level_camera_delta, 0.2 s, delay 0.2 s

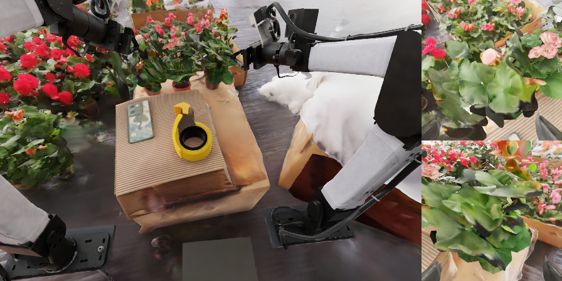R 124 334 591, -64 37 67, 73 0 69, 91. L -242 298 542, 22 66 71, 95 1 -30, 90. Camera 790, 4 82 58, 100 -5 0

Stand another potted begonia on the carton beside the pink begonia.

R500500500500500500501 L499493493501501498501
